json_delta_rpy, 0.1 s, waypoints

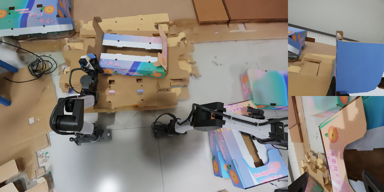R 4 -585 232, 62 -29 -73, -74 10 -67, 89. L 404 182 238, 98 -10 16, -13 -96 25, 3. Camera -151 -29 1017, 36 -6 -93, -8 -100 3

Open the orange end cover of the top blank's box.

{"right": {"position": {"x": 13.3, "y": -3.6, "z": -0.5}, "rotation": {"roll": -3.1, "pitch": -1.3, "yaw": 7.7}}, "left": {"position": {"x": 2.0, "y": -0.2, "z": 0.0}, "rotation": {"roll": 0.1, "pitch": 1.2, "yaw": 0.3}, "grip": 0.00}}
